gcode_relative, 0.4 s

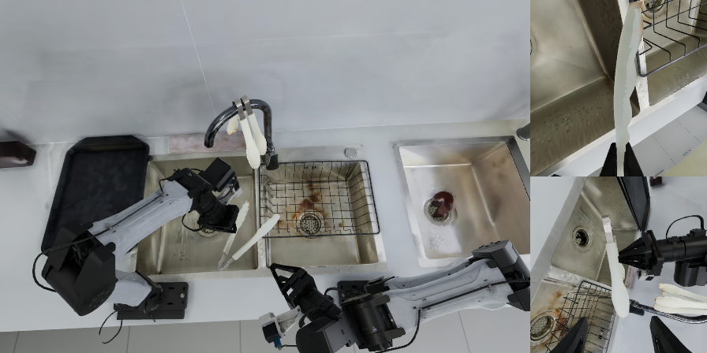R 46 -39 182, 59 66 -48, 41 27 87, 59. L 171 84 90, -27 -36 -89, -22 -88 42, 8. Camera 10 -13 885, 37 0 -93, -1 -100 -1

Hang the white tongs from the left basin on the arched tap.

T1 G91 G1 X0.0 Y0.0 Z0.0 A0.0 B0.0 C0.0 S59.8
T2 G91 G1 X-16.1 Y-23.1 Z23.2 A0.8 B1.1 C-7.2 S0.0
